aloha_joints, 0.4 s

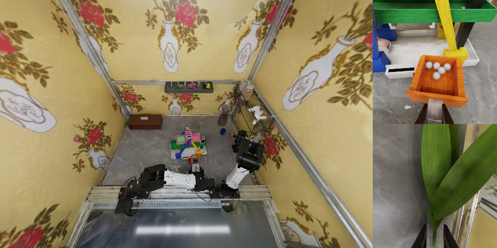R joints -26 104 57 -27 16 -33, 305 -502 20, 12 -37 -92, 5 -93 37, 21. L joints -88 128 90 -49 -59 -89, 161 -113 80, 87 0 -50, 3 -100 5, 16. Camera -134 -53 893, 65 0 -76, 0 -100 -1
[-1.533, 2.229, 1.571, -0.847, -1.032, -1.551, 0.17, -0.445, 1.822, 0.992, -0.468, 0.284, -0.570, 0.22]

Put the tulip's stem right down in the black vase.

[-1.500, 2.269, 1.662, -1.094, -1.105, -1.719, 0.00, -0.445, 1.822, 0.992, -0.468, 0.284, -0.570, 0.22]
